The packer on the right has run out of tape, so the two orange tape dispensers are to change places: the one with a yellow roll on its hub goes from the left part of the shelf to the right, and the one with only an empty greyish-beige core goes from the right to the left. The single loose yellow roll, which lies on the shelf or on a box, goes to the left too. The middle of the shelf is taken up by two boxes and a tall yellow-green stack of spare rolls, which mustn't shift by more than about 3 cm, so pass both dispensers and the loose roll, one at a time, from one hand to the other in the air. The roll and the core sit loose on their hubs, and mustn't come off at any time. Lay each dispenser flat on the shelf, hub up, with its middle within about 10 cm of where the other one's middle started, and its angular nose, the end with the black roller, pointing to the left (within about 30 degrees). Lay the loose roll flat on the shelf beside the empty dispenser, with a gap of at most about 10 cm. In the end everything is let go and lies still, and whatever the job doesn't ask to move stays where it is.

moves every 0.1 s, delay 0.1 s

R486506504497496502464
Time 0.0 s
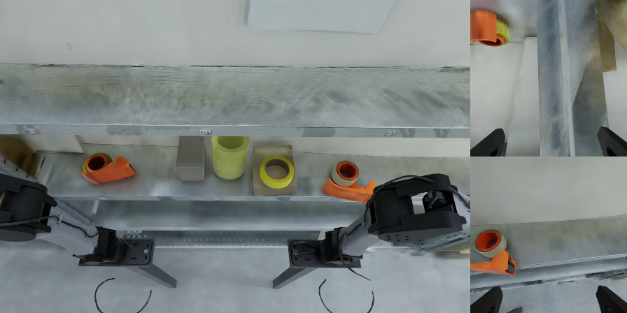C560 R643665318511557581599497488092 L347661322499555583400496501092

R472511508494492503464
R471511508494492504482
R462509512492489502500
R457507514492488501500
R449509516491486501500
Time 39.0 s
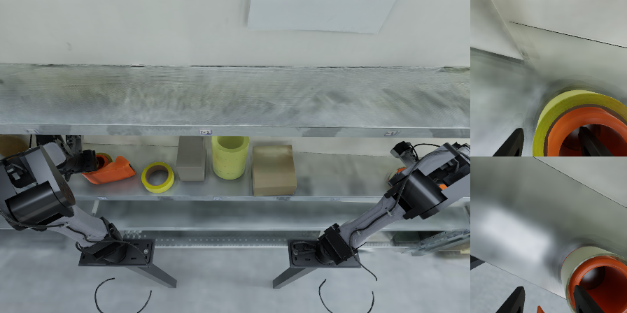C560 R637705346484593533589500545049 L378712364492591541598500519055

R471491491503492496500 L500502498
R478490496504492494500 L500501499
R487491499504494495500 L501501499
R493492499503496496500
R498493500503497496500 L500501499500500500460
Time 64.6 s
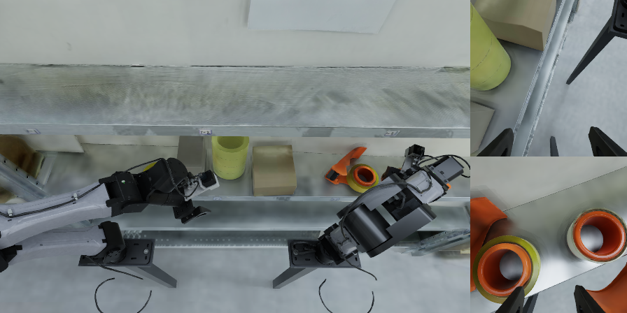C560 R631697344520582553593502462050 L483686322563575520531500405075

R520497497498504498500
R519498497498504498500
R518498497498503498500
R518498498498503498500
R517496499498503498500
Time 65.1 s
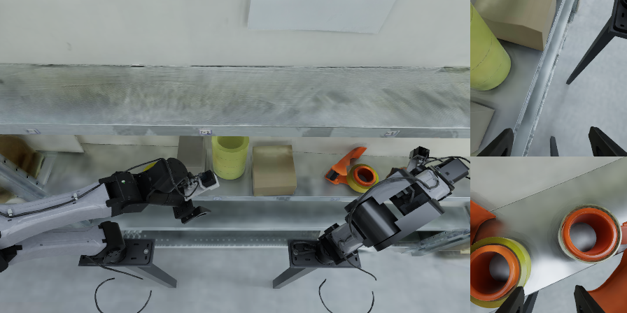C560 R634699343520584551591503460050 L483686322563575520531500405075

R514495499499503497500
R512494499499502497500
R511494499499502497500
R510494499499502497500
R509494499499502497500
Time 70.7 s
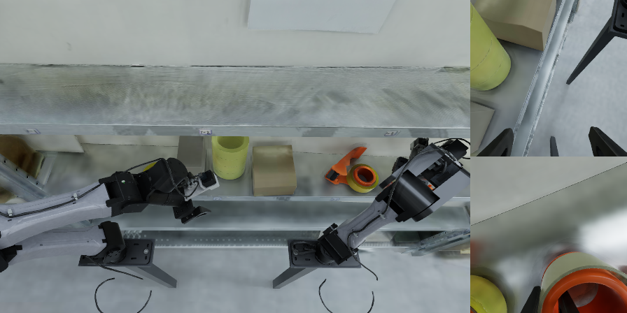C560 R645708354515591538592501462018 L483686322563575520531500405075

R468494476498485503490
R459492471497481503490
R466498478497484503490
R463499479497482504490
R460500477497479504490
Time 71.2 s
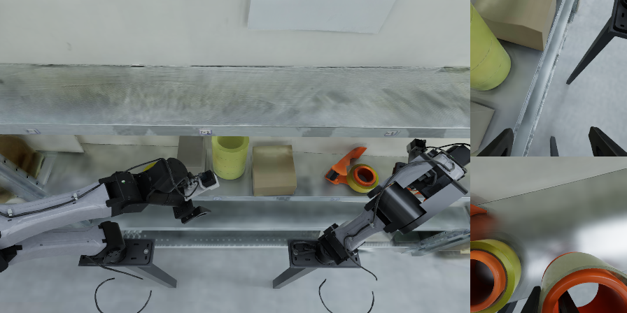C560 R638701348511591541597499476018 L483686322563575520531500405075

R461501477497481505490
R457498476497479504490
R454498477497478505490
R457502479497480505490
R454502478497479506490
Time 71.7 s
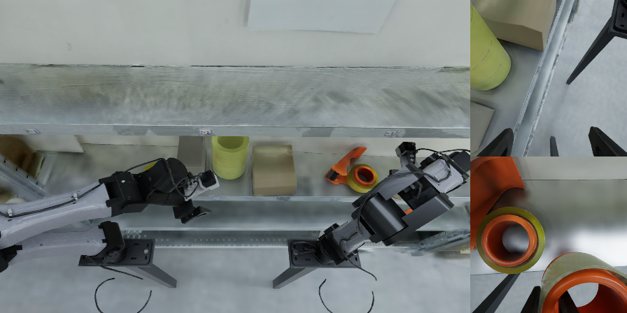C560 R628696341504591542600497498018 L483686322563575520531500405075

R451503477496478506490
R455503479497480506490
R451503479497479507490
R448503479497478507490
R451505481496480507490
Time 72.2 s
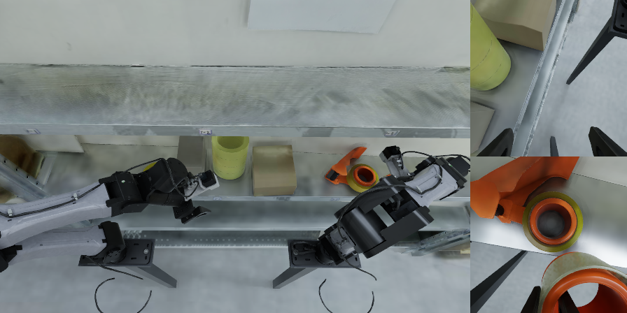C560 R616692335496591540598495521018 L483686322563575520531500405075

R448504480496479507490
R446504480496477508490
R448506482496479508490
R445506481496478508490
R444506479495478508490
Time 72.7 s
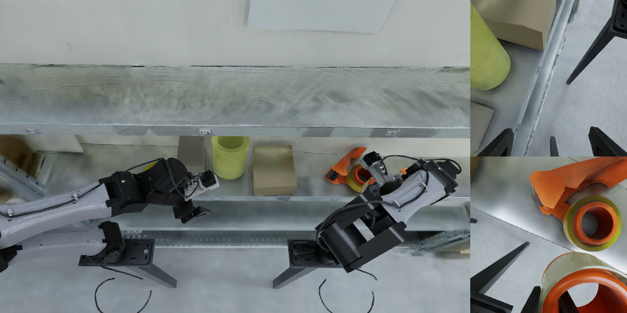C560 R602690329489592537590494543018 L483686322563575520531500405075

R448506480495480508490
R447506478494479508490
R446507476492479508490
R450508477492481508490
R449508475490482508490
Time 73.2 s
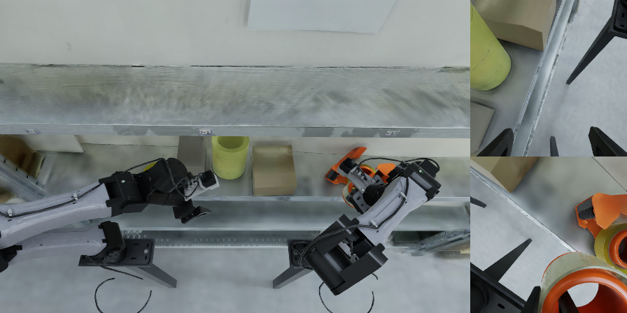C560 R587688325481592533576492564018 L483686322563575520531500405075

R449509473489483507490
R456509475489486507490
R460510474488489505490
R463510475487490504490
R462510482490489503490
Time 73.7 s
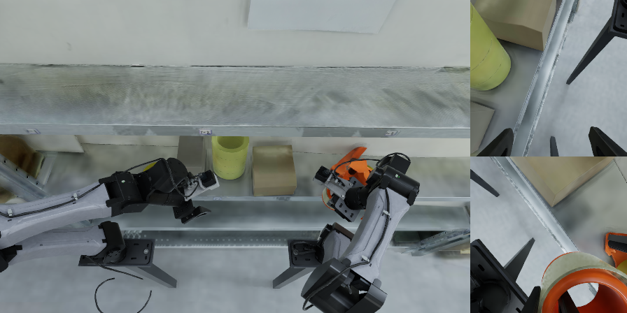C560 R571687321475593527557492581018 L483686322563575520531500405075

R467509488493492502490
R471509490493495501490
R473509492493497500490
R474509494493497500490
R474509497495498499490
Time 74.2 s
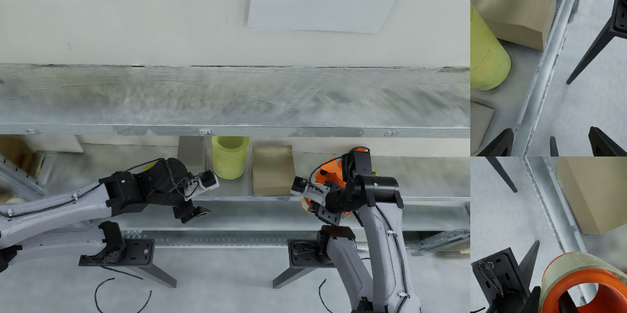C560 R556686316467593518537495593018 L483686322563575520531500405075

R472508499496498499490
R470508501496497498490
R465505503498497499490
R461502505499496499490
R466499508501498500490
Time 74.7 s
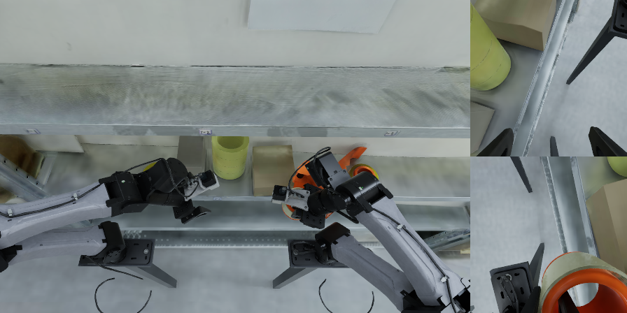C560 R543687312464593508519499598018 L483686322563575520531500405075

R463497509502498500490
R459498507503495501490
R453500503502491500490
R451502501502490501490
R450502500502489502490
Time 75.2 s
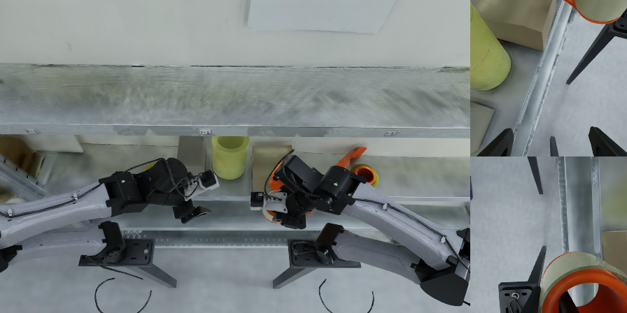C560 R529686309464593500504501600018 L483686322563575520531500405075

R448502498503488503490
R449505494503487503490
R449510491502486503490
R450514489502486503490
R459522485501487502490 L498500500
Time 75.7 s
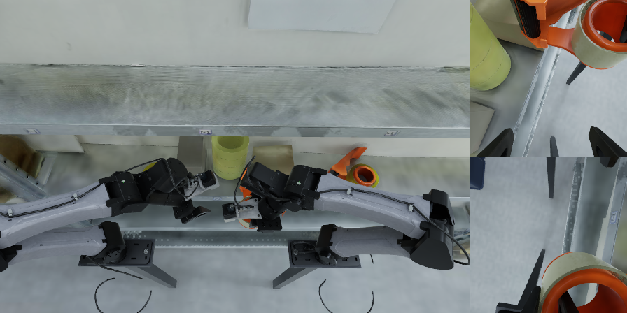C560 R513689305465594492483502599018 L483686322563575520531500405075

R468525483500489502490 L496501499
R476527483500491502490 L495501499
R483529484500492500490 L494502498
R489530485499493499490 L493504498500501501500
R492524490499496498490 L494506498
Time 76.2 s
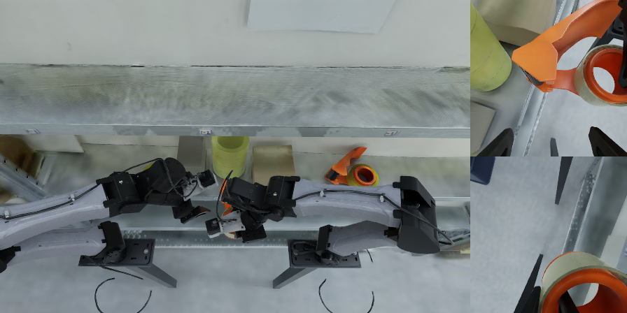C560 R504694300465593488471502596018 L483685322564574521531500405075

R493522491499496499490 L494507499
R493521491500496499490 L495508499
R495522490500496499490 L495508498
R496522490499496499490 L496508498
R496522491499497499490 L496507498
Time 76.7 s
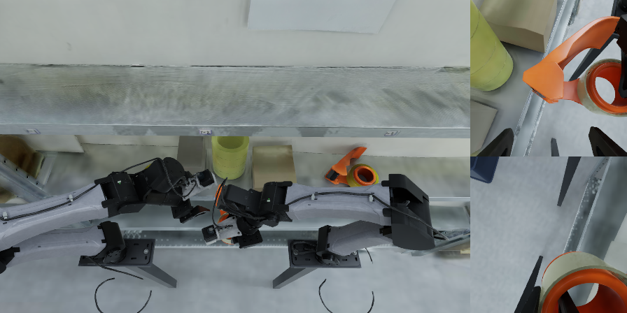C560 R501698297465593486467502594018 L482685322564574521531501405075

R496522490499497498490 L497505498
R496522490500496498490 L499502498
R498519492500497498490 L500501498
R499517494
R500516495
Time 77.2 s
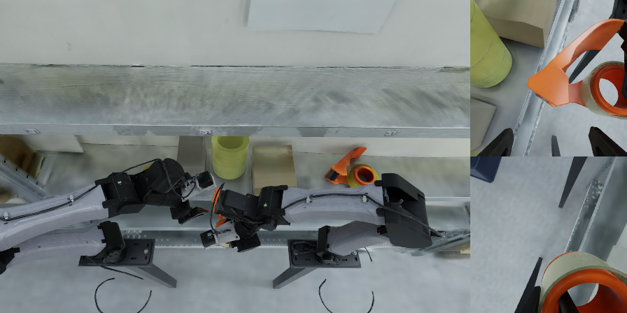C560 R500700295464592485464502593018 L481687322563575521530501405075

R501516495
R501516496
R502516496499499497490
R502513497
R500507498
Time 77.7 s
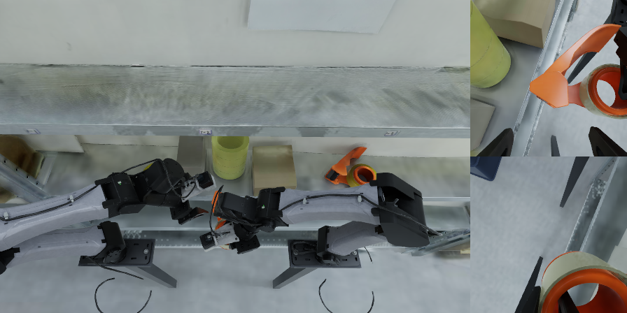C560 R500703294466593484463503593018 L481687322563575520530500405075

R498502499
hold
hold
hold
hold
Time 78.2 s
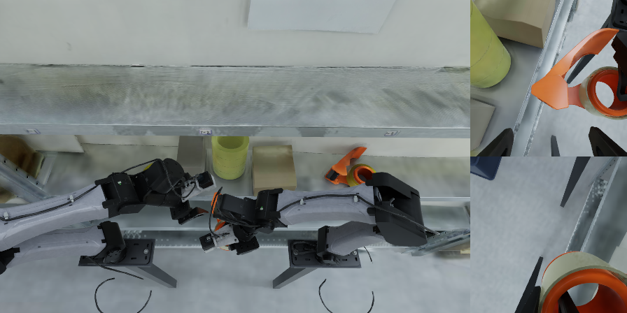C560 R500704294466593484463502593018 L481687322563575520530500405075

L510506504500499499500
L519513508501497498500
L525519511501497498500
L526519513502496498500
L525514512503497497500
L523506512505497495500
L519503511505497496500
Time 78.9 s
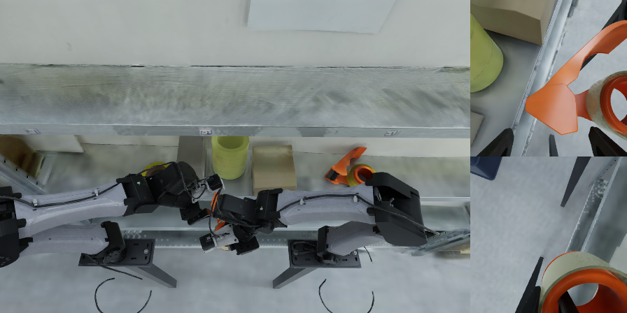C560 R500704294466593484463503593018 L487695324562577519530499405075

L516504508503497497500
L514505506503498498500
L513506505502498498500
L512507504
L511506504
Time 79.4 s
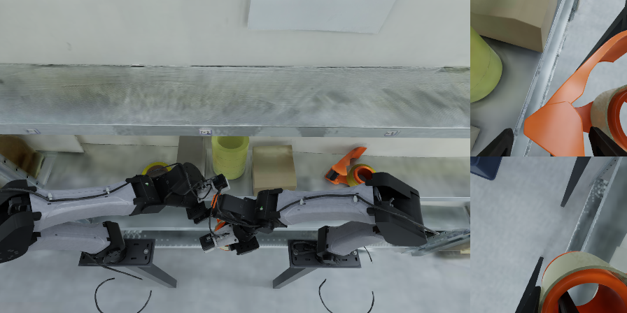C560 R500704294466593484463503593018 L490697325563575520530499405075

L510506503501499499500
L509506502501500500500
L508505501
L507503502
L507501502
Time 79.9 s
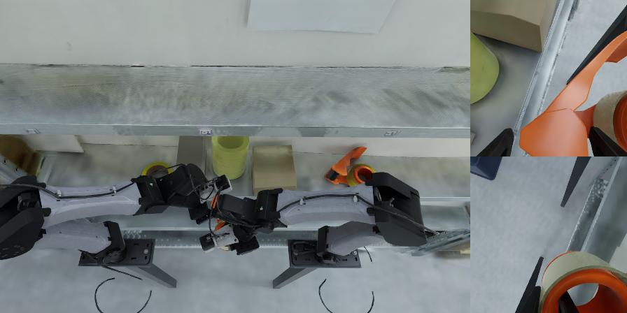C560 R500704294466593484463503593018 L491700325563576519530499405075

L507501502
L507501502
L506501502
L505500502
L504498502
L503498502501499499460
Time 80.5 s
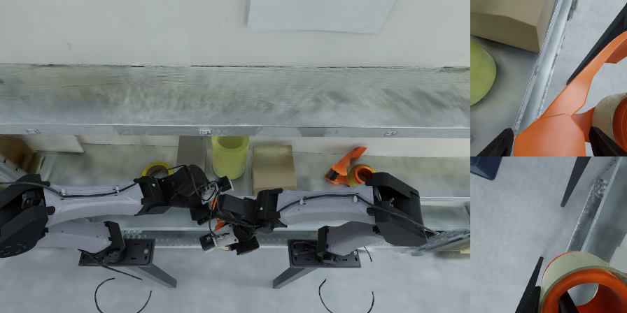C560 R500704294466593484463503593018 L493700325563575519529499404075

L502498502500499499460
L501499502500499500460
L501499500499499499460
L501499500499500499460
L501498500499500499460
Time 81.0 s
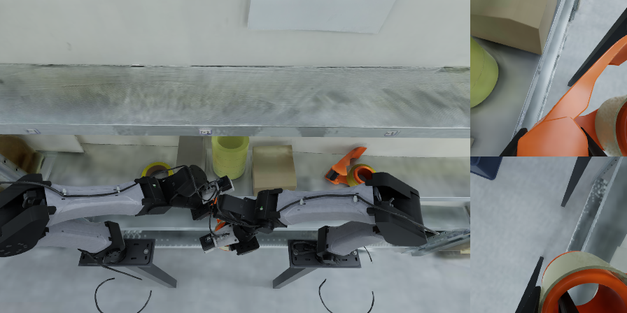C560 R500704294466593483463503593018 L493700326563575520530501405047

L501498500
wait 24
R500500500500500500533
R500500500500500500533
R500500500501500500525
hold
L498502501
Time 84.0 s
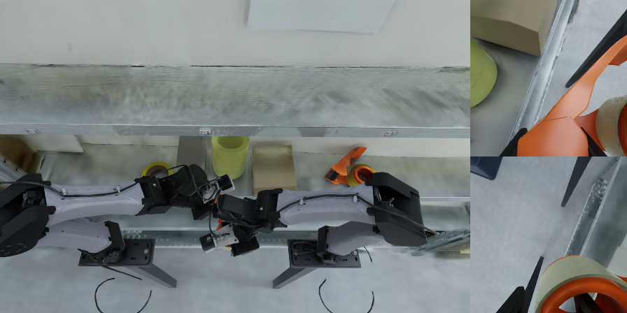C560 R500704294466593484463503593049 L494699325564575519531498405047

L498502501
R503485502 L498502501
R506470504501499502500 L498502500
R505464504501499503500 L498502500
R508458495501495504500 L498502500
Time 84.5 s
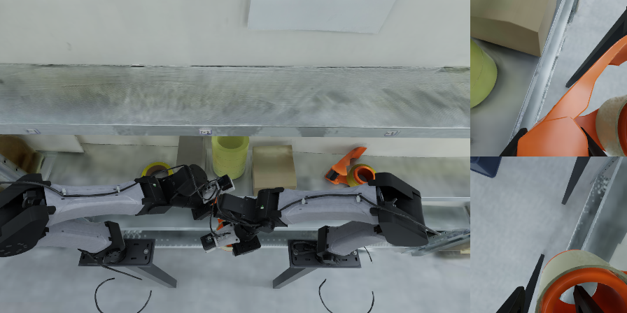C560 R501701294467593484463503593049 L494699325564575519530498405047

R514461486501491502500 L498502501
R517466481500489501500 L498502500
R516476470500484501500 L487502501500499502490
R514485461500480500500 L475502501498498502490
R509491466500482501500 L473502501498497503490
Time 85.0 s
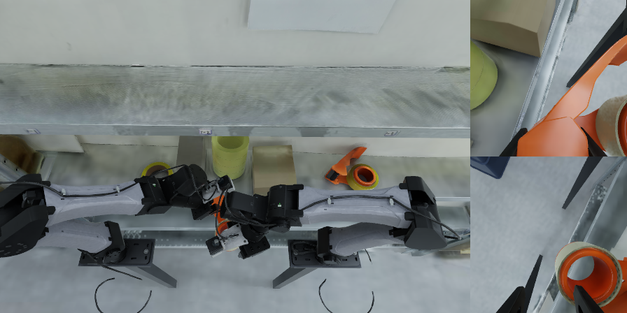C560 R505690288467592482454501589049 L493699326564574520530500405047

R506495466499483501540 L465503501497495503490
R504498465499483501540 L460503501496494503490
R503499465499483501525 L459505502496493504490
R502500470499486501505 L456504501495492504490
R500501476499489501500 L455505498495493504490
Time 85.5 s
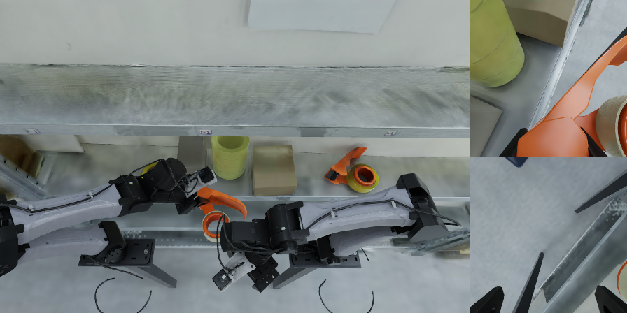C560 R508690274474593475436502577091 L481695330563573528539501408047

R499501476499490501500 L450506498494491504490
R497500483498493502500 L462509494494494504490
R494499490498496502500 L463510492493494504490
R492497495498498503500 L460511491493494504490
R492497495498499503500 L452509493493491503490
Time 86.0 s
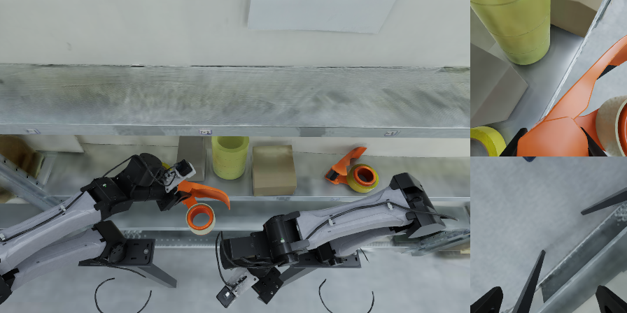C560 R510692268478594473430504571092 L466692334559572536551501414047

R492496495498499503500 L453503494495490502490
R492496495498498504500 L456501493495492501490
R493496495498498503500 L467503490494495501490
R494496496498499503500 L469500491494496500490
R496496496 L470495493496496499490
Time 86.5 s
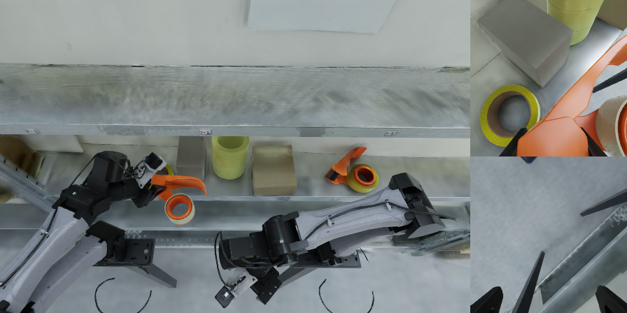C560 R509692268477593473429503571092 L447690337550572548567503426047

R497497497 L479493494497498498490
R499498498 L480493495497498498490
L479497494495499497490
L468498498495494496490
L466498500496493496490
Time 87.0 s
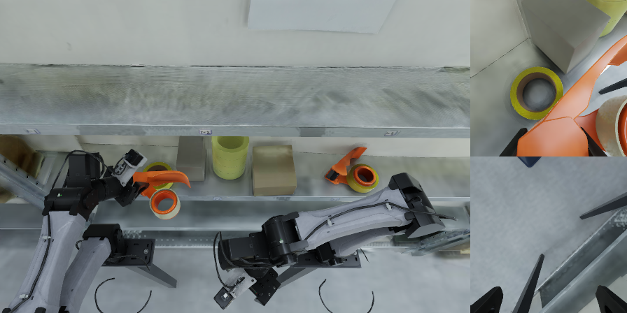C560 R508691267476593472429503570092 L435689339543572554575504434047

L481497497497498495490
L484496500499499495490
L481495504499498495490
L472496508499494495490
L479496507499495495490
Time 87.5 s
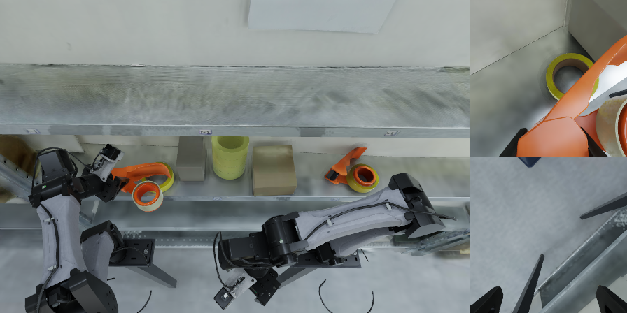C560 R508691267476593471429503570092 L417689342531574560586505449047

L480496509501494495490
L476496513502492495490
L467497517502489495490
L474497516502492495490
L475498518503490495490
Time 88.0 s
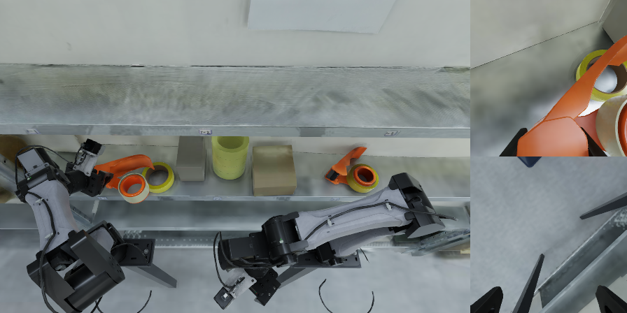C560 R508691267476593471429503570092 L404690346523575562592504461047

L473500520503488496490
L467501523502484496490
L474501518501487495490
L475505516500485496490
L477508515500484497490
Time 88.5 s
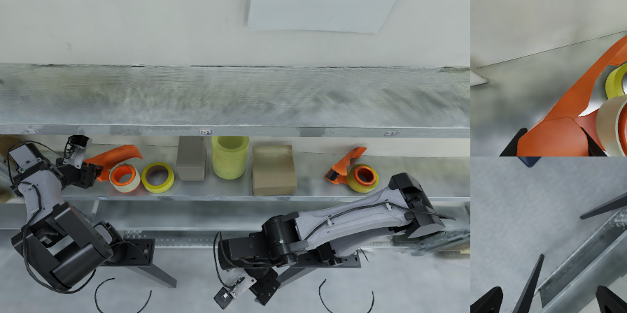C560 R508691267476593471429503570092 L394692353516574566596503473047

L478512514499484496490
L481515511498485496490
L487516507497487495490
L492517504497489495490
L497518503496490495490
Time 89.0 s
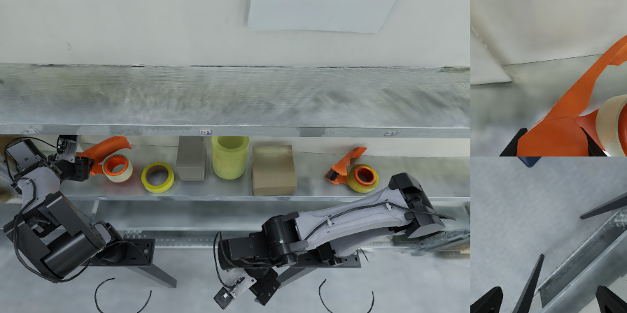C560 R508691267476593471429503570092 L385693358504572569599505489047

L499520502496491494490
L500520501496492494490
L499519500497492495490
L499519501497492495490
L501516501497493496490
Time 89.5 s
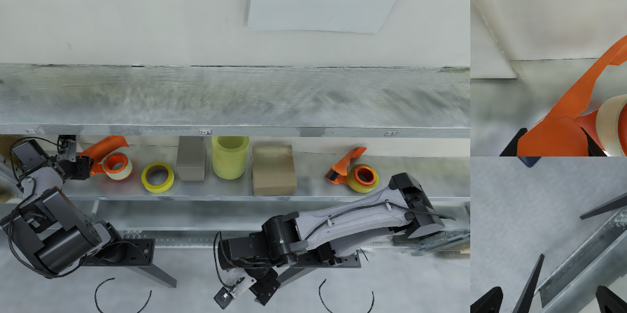C560 R508691267475593471429503570092 L383696360500573568600504497047

L502514500497495496490
L503511498497496496490
L503511497497497496490
L504511497497497496490
L504511497497498496490
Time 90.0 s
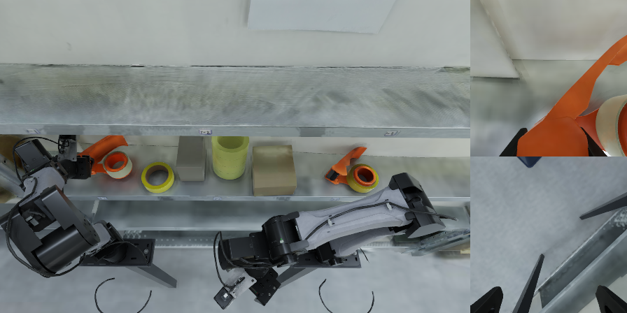C560 R508691267475593471429503570092 L382698360497573568600504500047

L504510497497498496490
L502507498498499497490
L502503499
L501501499
hold
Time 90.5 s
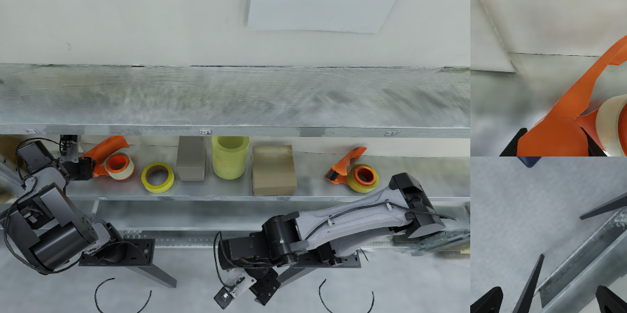C560 R508691267475593471429503570092 L383700360498575566600500502047

hold
L500509499500501501490
L499518498500501502490
L499521498500501503490
L497517500501501504490
L494506504503501505490
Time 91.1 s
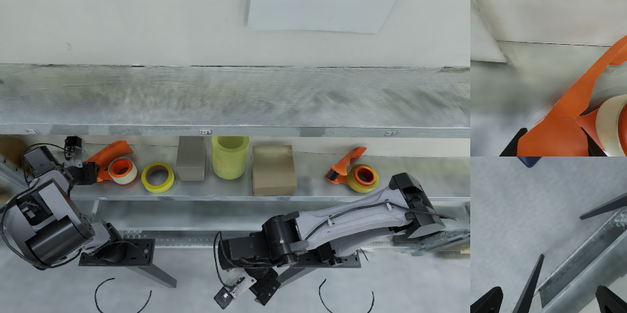C560 R508691267475593471429503570092 L384706358500576565600499502047

L493501506503500505490
L494498505502500504490
L496499503501500503490
L498499502
L498499501
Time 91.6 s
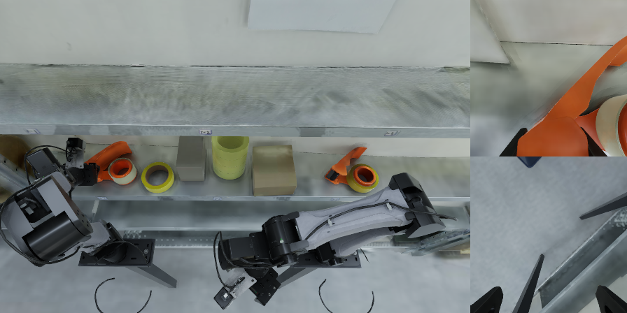C560 R508691267475593471429503570092 L383708359497575566600502503047

L499500501501501501530
L499500501500501501530
L499500500500501501526
L500502499
L501502498
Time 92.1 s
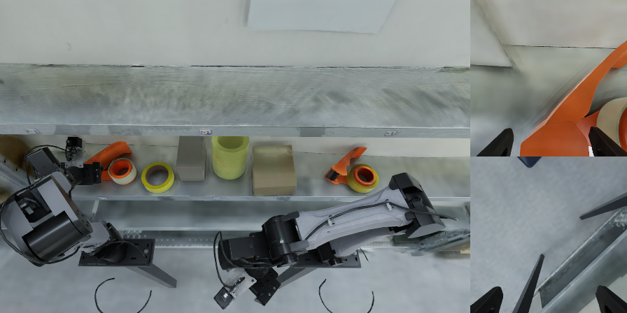C560 R508691267475593471429503570092 L383707360496574567600503503075

L501501498
L501488494501501499500
L501475489502502499500
L502462477
L502452469503501500500
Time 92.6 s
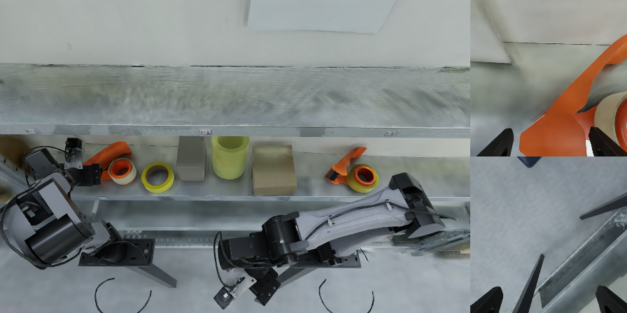C560 R508691267475593471429503570092 L383705357496574567600503503075

L501464464501497498516
L504483464498495496516
L506498468496494494509
L506500474497495494500
L505499480499496495500
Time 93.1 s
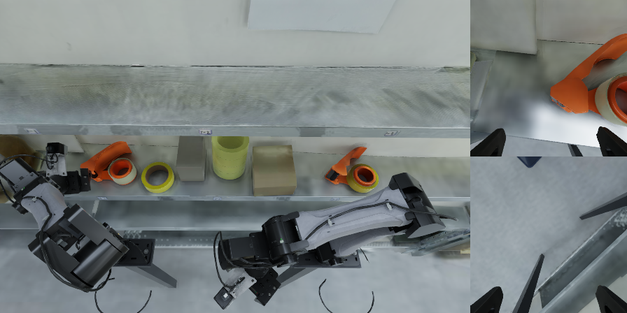C560 R508691267475593471429503570092 L379695346488573567599505511091

L504500483499496496500
L505501486499497497500
L505501487500497497500
L504502487500496497500
L504503487500496497500
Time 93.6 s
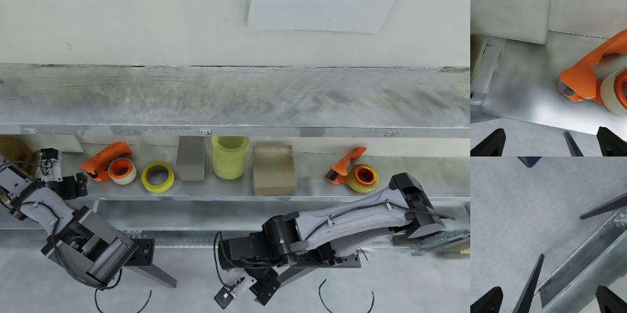C560 R508691267475593471429503570092 L377695341484574566598505518091

L505503488500496497500
L505502491500497497500
L506502493500498497500
L507501495
L507501495
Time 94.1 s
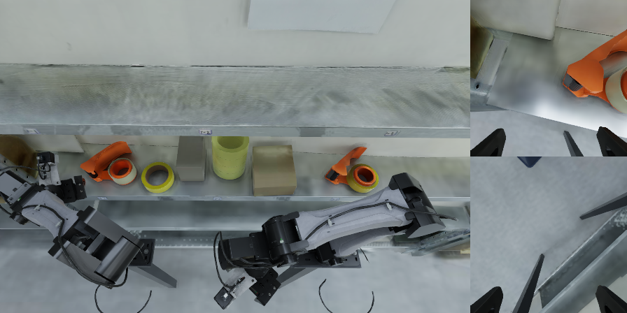C560 R508691267475593471429503570092 L376695338482574565597505522091

L507501495
L507502496
L506502497
L505501498
L503500499
hold
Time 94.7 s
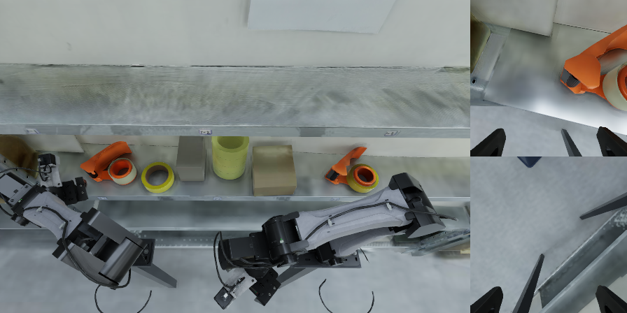C560 R508691267475593471429503570092 L377695337482575564597503523091

hold
hold
hold
hold
hold
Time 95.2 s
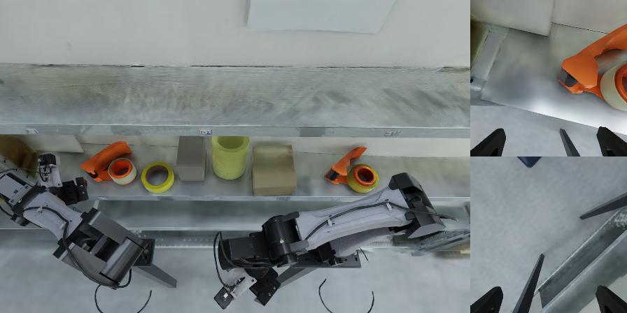C560 R508691267475593471429503570092 L378695337483575565597502523091

hold
hold
hold
hold
hold
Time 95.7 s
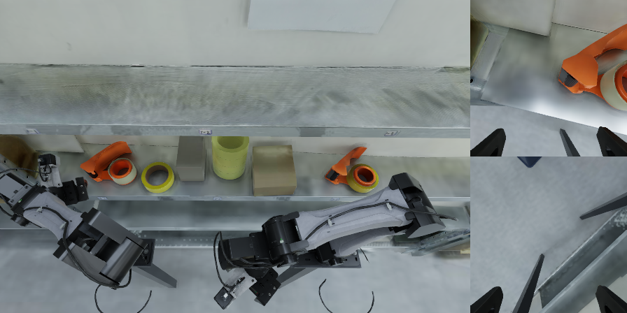C560 R508691267475593471429503570092 L378695337483575565597502523091

hold
hold
hold
hold
